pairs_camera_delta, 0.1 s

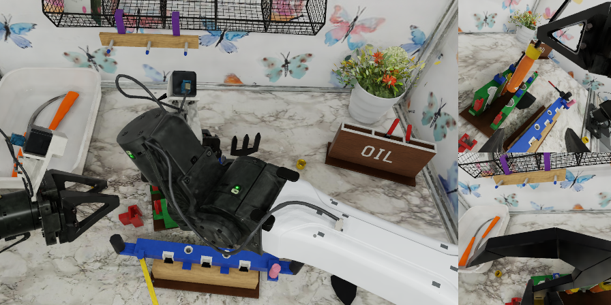R -86 -28 532, -26 -44 86, 96 -1 29, 12. L -190 63 518, 84 -17 52, 54 32 -77, 59. Camera 698, 6 -59 -80

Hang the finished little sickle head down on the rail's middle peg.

R: position x=+13 y=-8 z=-1 rotation rx=-2.5 ry=-8.8 rz=+9.8 grip=-12 | L: position x=+11 y=-17 z=-21 rotation rx=-5.3 ry=+0.0 rz=-12.8 grip=+1
